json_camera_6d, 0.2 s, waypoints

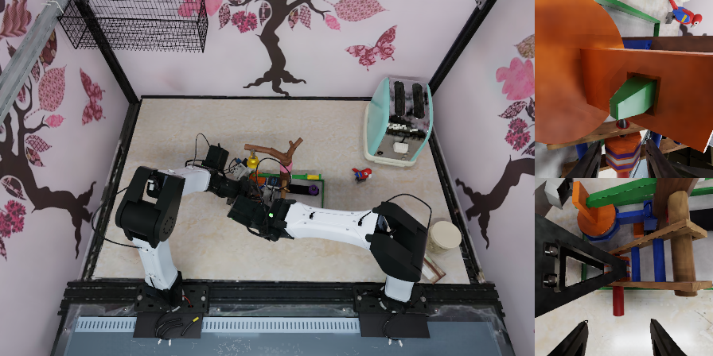R -11 103 894, -9 -5 99, 98 19 10, 56. L -23 66 954, 85 33 41, 51 -35 -78, 40. Camera 918, 0 -49 -87
{"right": {"position": [-0.011, 0.103, 0.894], "rotation": [0.198, -0.980, -0.033, 0.976, 0.194, 0.097], "gripper": 0.056}, "left": {"position": [-0.023, 0.066, 0.954], "rotation": [0.117, -0.874, 0.471, 0.511, -0.354, -0.784], "gripper": 0.040}}

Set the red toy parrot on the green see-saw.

{"right": {"position": [0.020, 0.084, 0.882], "rotation": [0.162, -0.987, 0.001, 0.982, 0.162, 0.095], "gripper": 0.058}, "left": {"position": [-0.028, 0.062, 0.948], "rotation": [0.118, -0.874, 0.472, 0.511, -0.354, -0.783], "gripper": 0.041}}
